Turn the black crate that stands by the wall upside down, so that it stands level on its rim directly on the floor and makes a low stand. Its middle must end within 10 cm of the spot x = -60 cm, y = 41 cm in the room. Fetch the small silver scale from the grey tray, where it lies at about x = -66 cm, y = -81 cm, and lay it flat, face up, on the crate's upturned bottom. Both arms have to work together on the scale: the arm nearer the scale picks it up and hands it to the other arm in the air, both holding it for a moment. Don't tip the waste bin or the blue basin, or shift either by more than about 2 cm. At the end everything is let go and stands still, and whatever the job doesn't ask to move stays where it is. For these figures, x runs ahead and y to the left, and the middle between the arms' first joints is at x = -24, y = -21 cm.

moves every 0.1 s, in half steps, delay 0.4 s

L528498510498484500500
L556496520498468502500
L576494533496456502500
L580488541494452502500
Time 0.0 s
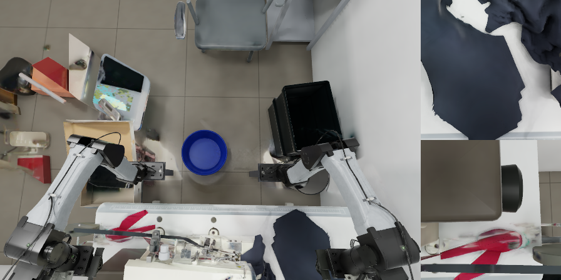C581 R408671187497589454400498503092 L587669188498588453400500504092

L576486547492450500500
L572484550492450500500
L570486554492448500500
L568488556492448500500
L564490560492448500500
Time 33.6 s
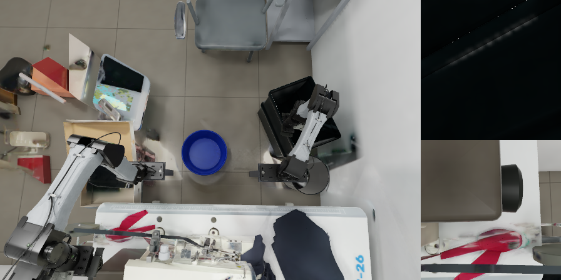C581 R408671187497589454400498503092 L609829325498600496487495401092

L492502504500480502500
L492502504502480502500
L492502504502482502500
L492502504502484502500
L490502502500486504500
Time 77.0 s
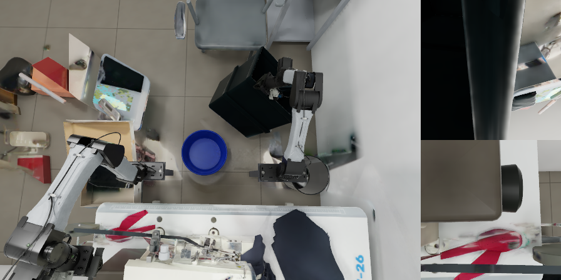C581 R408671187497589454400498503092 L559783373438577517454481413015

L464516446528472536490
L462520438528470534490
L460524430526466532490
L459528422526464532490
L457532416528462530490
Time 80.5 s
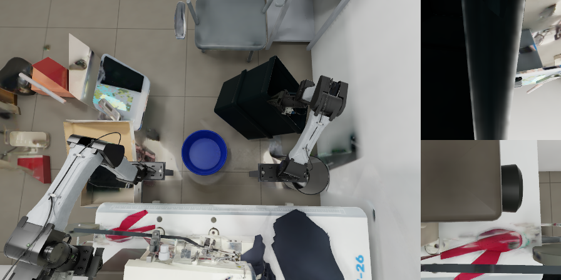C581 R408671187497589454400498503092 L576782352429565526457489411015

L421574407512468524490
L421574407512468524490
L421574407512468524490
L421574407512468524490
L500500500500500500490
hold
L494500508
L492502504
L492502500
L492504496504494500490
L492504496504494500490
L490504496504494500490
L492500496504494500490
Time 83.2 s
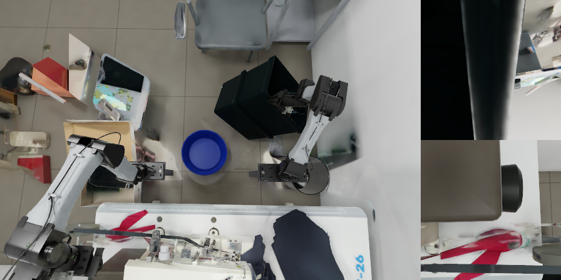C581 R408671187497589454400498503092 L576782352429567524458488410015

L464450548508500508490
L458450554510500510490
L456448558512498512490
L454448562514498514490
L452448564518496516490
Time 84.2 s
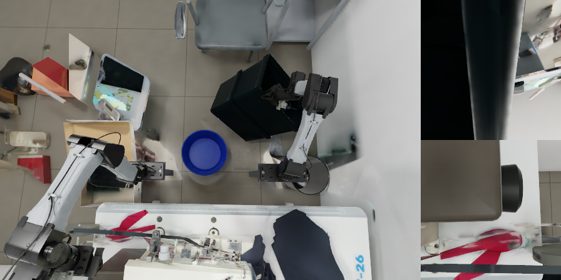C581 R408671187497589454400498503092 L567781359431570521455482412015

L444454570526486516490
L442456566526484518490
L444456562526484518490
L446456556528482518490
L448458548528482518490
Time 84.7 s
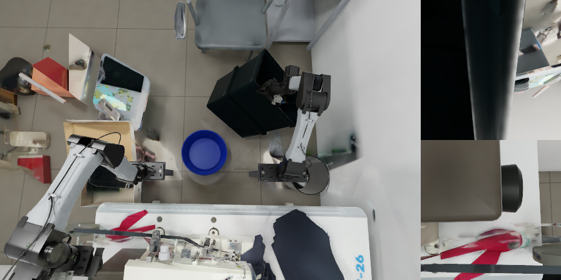C581 R408671187497589454400498503092 L562781367431570521455482413015

L448458544528482520490
L450458546528482520490
L450458546528482520490
L450458546528482520490
L446458546528482522490
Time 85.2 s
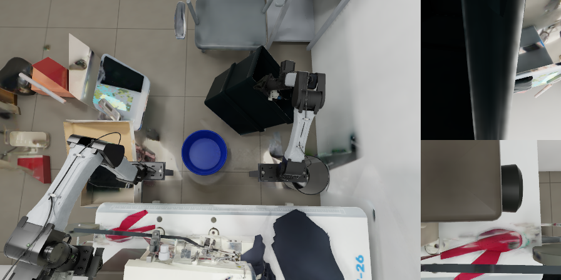C581 R408671187497589454400498503092 L558781372431570520455481413015

L448458546528484522490
L452458542528484522490
L454458538526486522490
L456458538526486522490
L458458538526486522490
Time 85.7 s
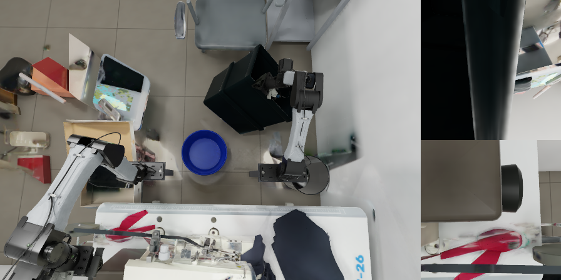C581 R408671187497589454400498503092 L556781374431570519456482412015

L458458538526486522490
L460458534526486522490
L464458530524486524490
L468458520518488524490
L474458512514490522490
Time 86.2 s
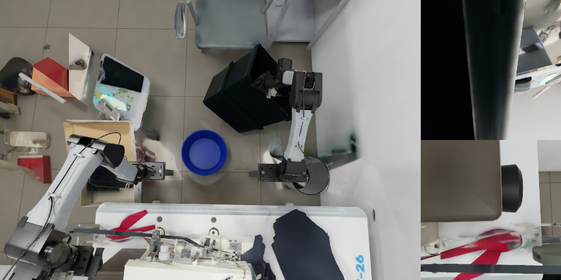C581 R408671187497589454400498503092 L555781375431570519457483411015

L480458506510492520490
L486458504508492518490
L488456504506494516490
L488458504506494516490
L488458502506494516490
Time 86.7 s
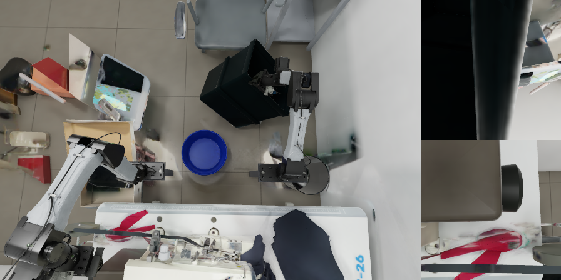C581 R408671187497589454400498503092 L552781378429567523460489409015

L488458502506494516490
L488458502506494516490
L488458502506494516490
L486460502506494516490
L484460502506494516490
L482460502506494516490
L500500500500500500490
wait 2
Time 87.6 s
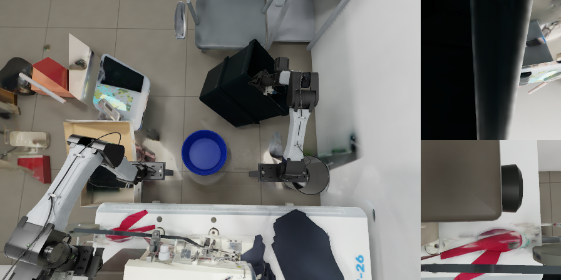C581 R408671187497589454400498503092 L551781378429567522461489409015

hold
L500500494
L500500490
L500502480
L500502472
L500506460
L500506452500500498490
L502508442
L504508434
L508510432
L510510430
L514514430
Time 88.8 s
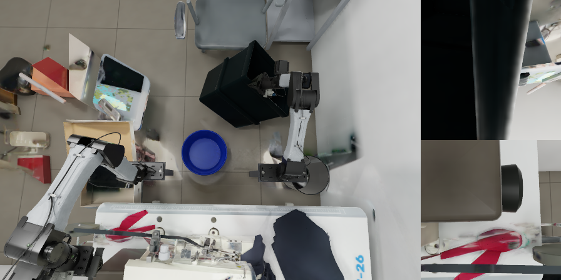C581 R408671187497589454400498503092 L551782375429566523461491408015

L518516428496502502490
L523518426
L523522424
L523524422494500502490
L523526420494498502490
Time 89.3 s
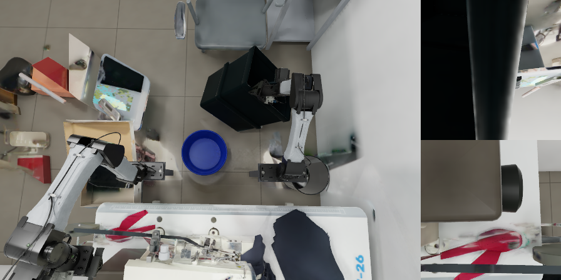C581 R408671187497589454400498503092 L552783365430567524462493408015

L523530416494498504490
L523532414494498504490
L523534410492498504490
L525536408490498504490
L525540406490498504490
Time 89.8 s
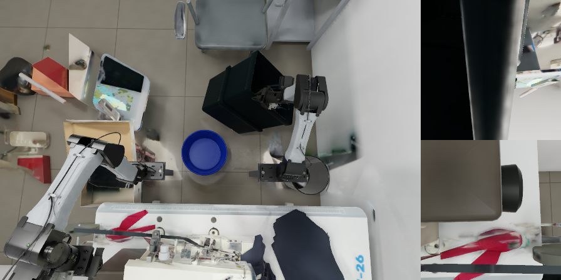C581 R408671187497589454400498503092 L556783357429566526463496407015

L525542404490498504490
L525546400488498504490
L525548398488496504490
L525552394488494504490
L521556390488492506490
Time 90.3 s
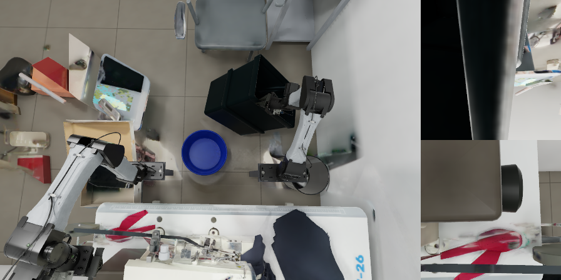C581 R408671187497589454400498503092 L561784350428564527464499407015

L519560388486492506490
L515564384486490508490
L511568384486490510490
L507572384486488512490
L505574388484488516490
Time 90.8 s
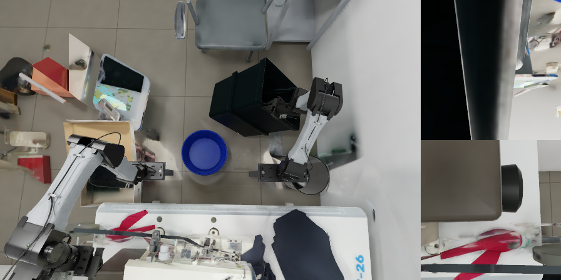C581 R408671187497589454400498503092 L570785344429564529464502407015

L503576388484490516490
L505580388482492514490
L505584388480492512490
L507586392480490510490
L509590390478490508490
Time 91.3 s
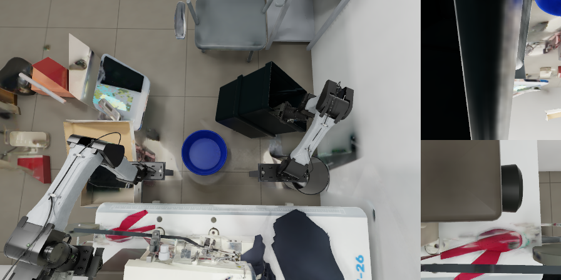C581 R408671187497589454400498503092 L580787338428564528468505405015

L511592390478490506490
L513594390476490504490
L513598392474490502490
L513600392474490502490
L493598394472490502490
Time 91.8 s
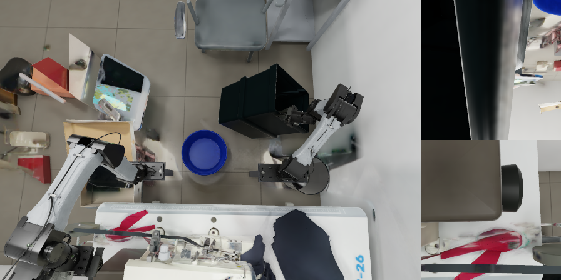C581 R408671187497589454400498503092 L588788335425560528469507405015

L475596396472490502490
L461594400470488504490
L471598398468488504490
L471598400468490506490
L467596400468492506490
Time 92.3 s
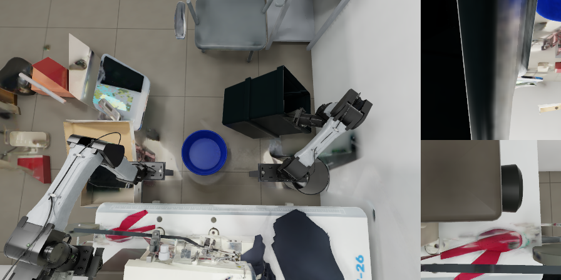C581 R408671187497589454400498503092 L598789332425559530469509405016

L461596400468492506490
L455594402468492506490
L453594402466492506490
L453594402466492508490
L469598400466492506490
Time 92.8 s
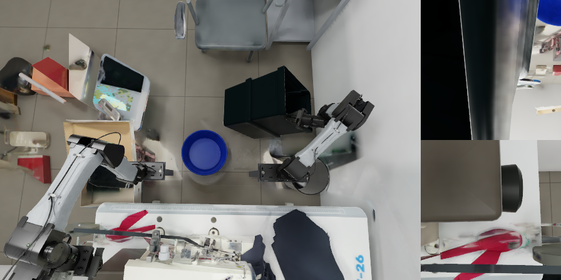C581 R408671187497589454400498503092 L601790332426560530470511405016

L467598402466490506490
L479600402466490506490
L487604406464488504490
L495608404464488500490
L483606406464488500490
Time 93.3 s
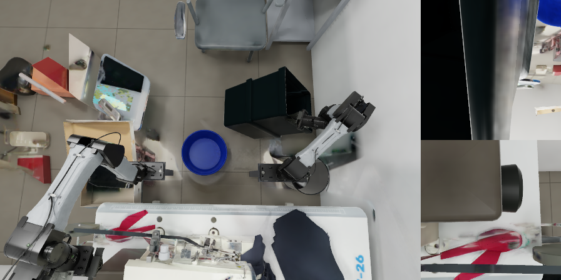C581 R408671187497589454400498503092 L601790331425559531470511405016

L481608406464486500490
L479610408464486502490
L481612408466488504490
L463606410466488506490
L455604412466490510490
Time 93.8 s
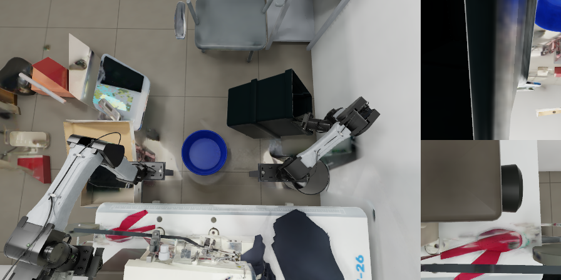C581 R408671187497589454400498503092 L609793328426559532468511406016

L447596412464494516490
L441592416464496520490
L435592416464496522490
L423588417464496522490
L411586417466496524490
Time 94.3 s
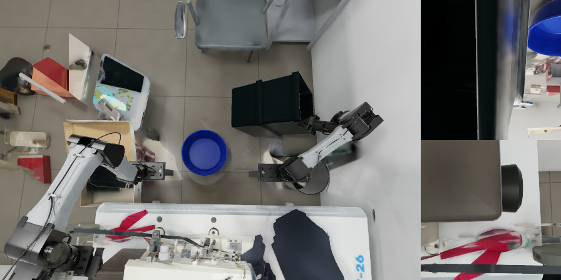C581 R408671187497589454400498503092 L621798325431567529473514405015

L403582417466494526490
L401582417464494526490
L399582417464494526490
L399582417466494526490
L399580417466494526490
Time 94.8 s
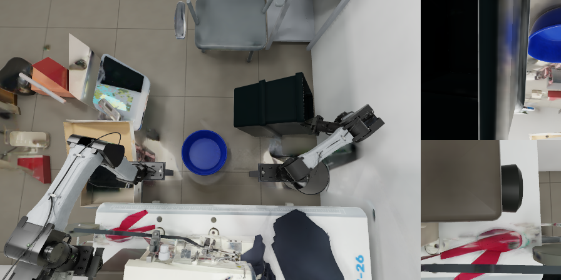C581 R408671187497589454400498503092 L626800325433568530472514405015

L399580417466494526490
L399580417466494526490
L399580417466494526490
L399580417466494526490
L399580417466494526490
L399580417466494526490
L500500500500500500490
hold
L496504498
L494504496
L494504496
L492504498
L492504498
L492504496
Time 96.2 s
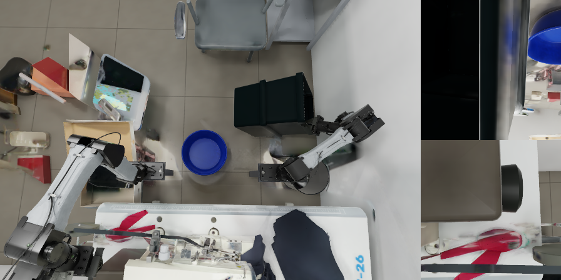C581 R408671187497589454400498503092 L627800325434569530473515405015

L492504496
L492504496498502506490
L494506494498504506490
L496506494498506506490
L496508492498508508490
L494510490498508510490
L496512488498512512490
L498514484498514514490
L496516482498516518490
L498518478498518520490
L496518476500520520490
L494520474500522522490
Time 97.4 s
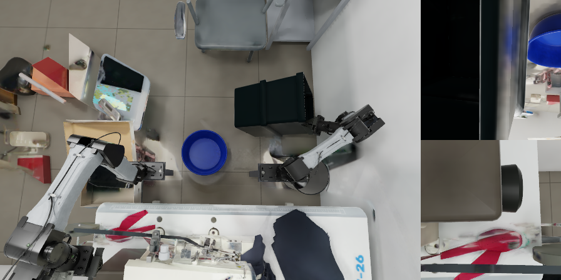C581 R408671187497589454400498503092 L628800325435570529473515405015

L492522472500520524490
L490524474500520524490
L488524474500518524490
L486526472502518526490
L486530470502518526490
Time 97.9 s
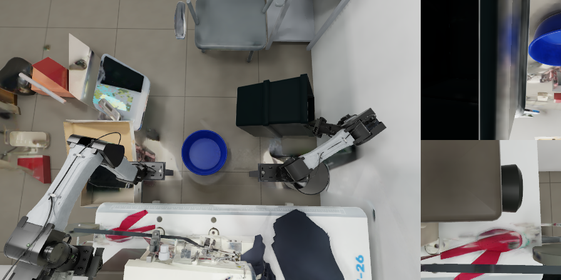C581 R408671187497589454400498503092 L631802323435569533468514406015

L484532468502518528490
L482532468502516528490
L478532472504514526490
L472530474504512524490
L468528476504512524490
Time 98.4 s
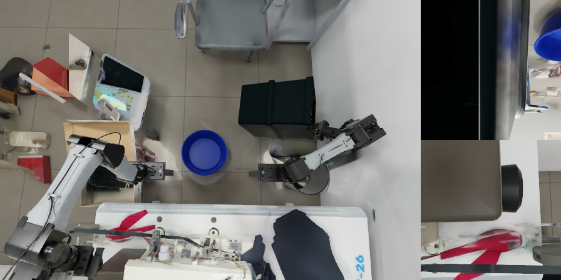C581 R408671187497589454400498503092 L635804321434566536462513408015

L466528476504510524490
L464528478504510522490
L462528478504510522490
L462528478504508522490
L460526482504508522490
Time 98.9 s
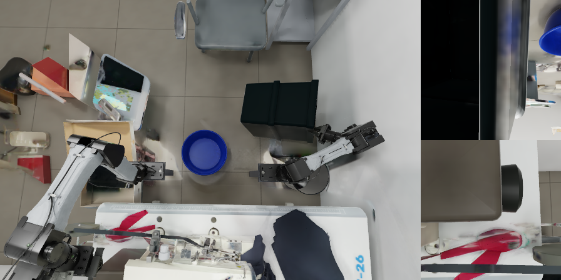C581 R408671187497589454400498503092 L639806318433563541456511411015

L456524484504506520490
L454522486504506520490
L454520488504506520490
L454520488504504520490
L454520488502504520490
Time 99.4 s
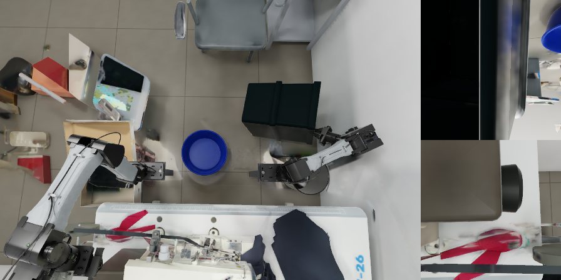C581 R408671187497589454400498503092 L641808316433561543454511412015

L454520488502504518490
L456516492502504516490
L460510498500502512490
L466504504498500510490
L476500504496500508490
L484498504494500506490
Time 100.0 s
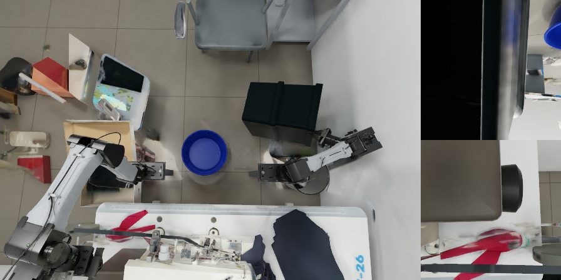C581 R408671187497589454400498503092 L640810314432558546451511414015

L486498504494500506490
L486498504494500506490
L490498504494498504490
L492498502494500504490
L494498500494500504490
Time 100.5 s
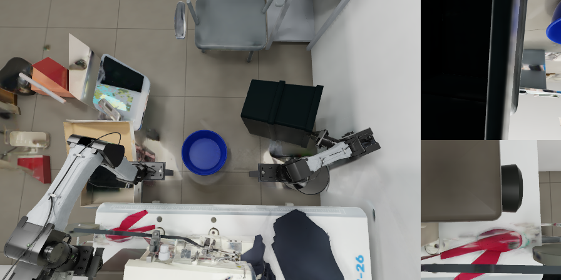C581 R408671187497589454400498503092 L637811313431555547450512414015

L494498498494500504490
L494498498494500504490
L496498498494500504490
L496498498494500504490
L496498496494500504490
L496498496494500504490
L496498496
L498498496
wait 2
L502500496
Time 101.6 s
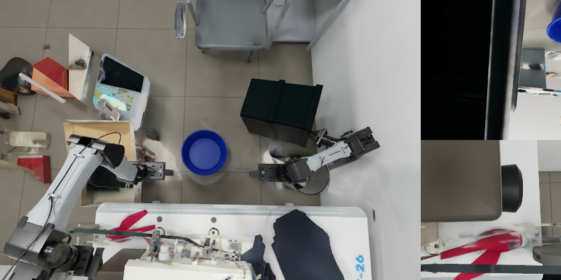C581 R408671187497589454400498503092 L636811314431555547450511414015

L504502496
L504502496
L496504498500500502490
L490506500502498506490
L490508502502498506490
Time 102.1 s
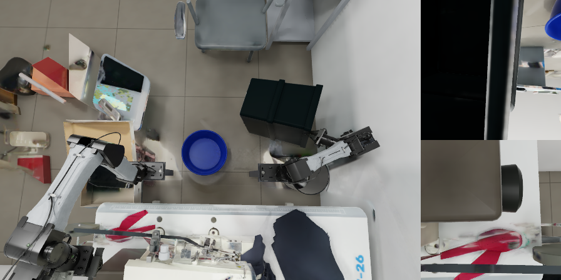C581 R408671187497589454400498503092 L636811314430554546450510414014

L490510506504498504490
L490512508506496502490
L486512512506496504490
L482516514508494504490
L478516518508494506490
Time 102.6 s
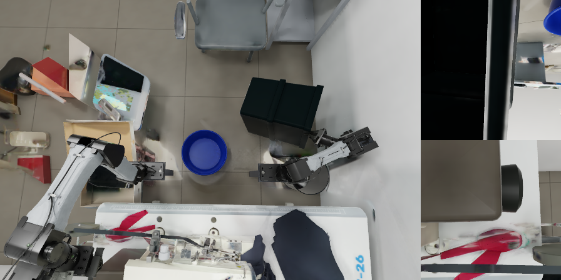C581 R408671187497589454400498503092 L635811314428552546450507414014

L472520522510492506490
L466522524510492508490
L462522524508492506490
L458520524508492506490
L456520520508490506490
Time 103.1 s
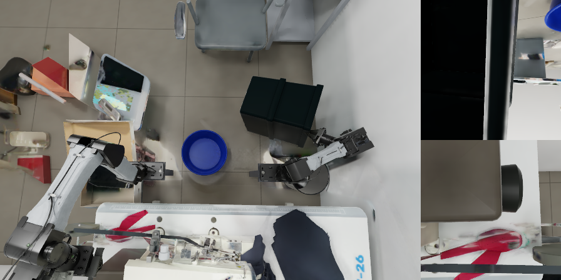C581 R408671187497589454400498503092 L635812316426550546450506413014

L456522518506490504490
L454524516506488502490
L500500500500500500490
L500500500
L502502496
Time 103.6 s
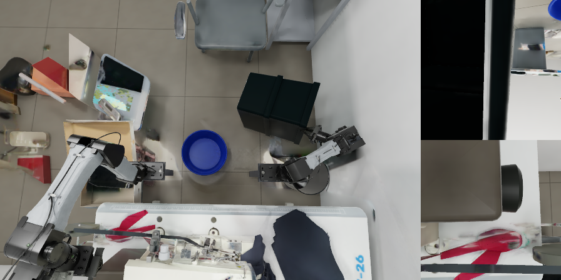C581 R408671187497589454400498503092 L630814321423544546451505413014

L502500496
L504500496
L504498496
L506498496
L506500494
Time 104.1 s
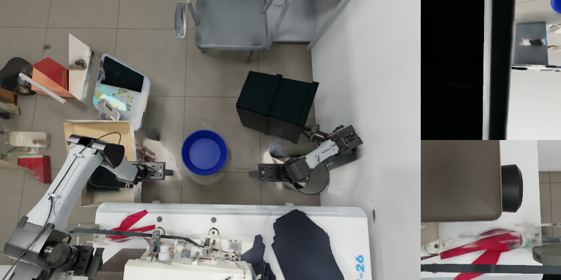C581 R408671187497589454400498503092 L628815322422542547450504413014

L508500494
L508502492498500496490
L508504488
L508508484496504494490
L510508482496504492490
L512510480494504492490
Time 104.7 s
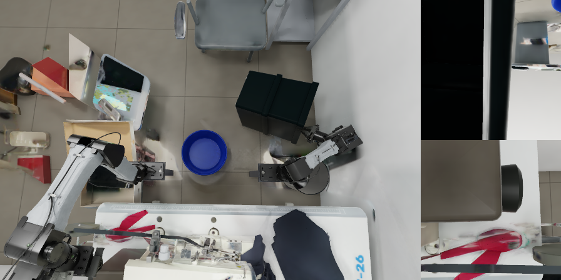C581 R408671187497589454400498503092 L628815322422541547450504414014

L516510480492502490490
L518510478492502490490
L518510478490504490490
L518512474490504490490
L520512474488504490490
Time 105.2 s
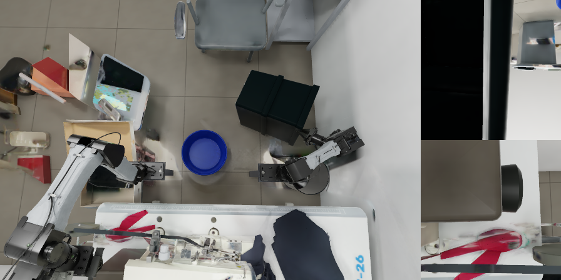C581 R408671187497589454400498503092 L626818319425541551445503417014

L520512472488504490490
L522514472488504490490
L522514470488504490490
L524516468488504490490
L522518468488504492490
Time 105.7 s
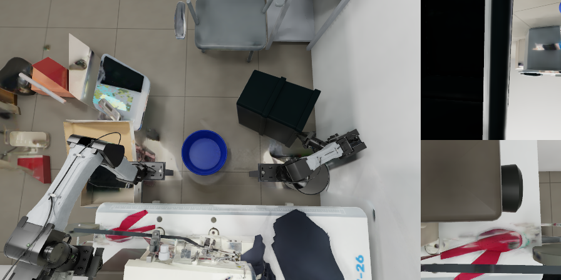C581 R408671187497589454400498503092 L626822315429543555440503420014

L522518468488504492490
L520522464488506492490
L516526462488506494490
L512526460488506496490
L508528460488506496490
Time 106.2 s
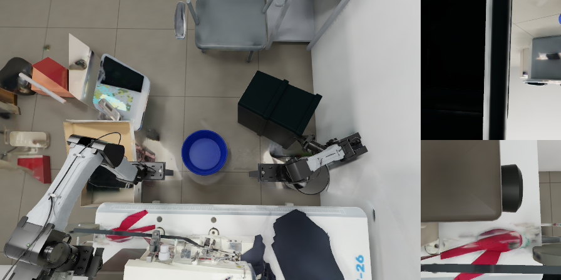C581 R408671187497589454400498503092 L627826311432548556437503422014

L504532456488508498490
L498530456490508500490
L494526460490508502490
L494524462490506502490
L494528460490506502490
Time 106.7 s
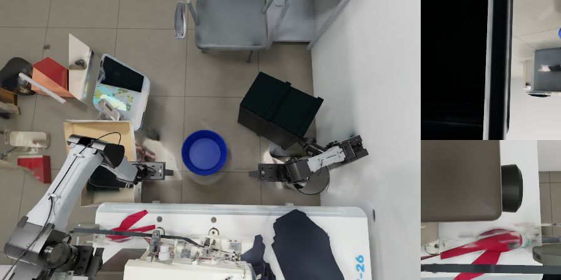C581 R408671187497589454400498503092 L629829308436553556436503424014

L494530460490506502490
L492532458488506502490
L492534458488506500490
L492532460488506500490
L492532462488504500490
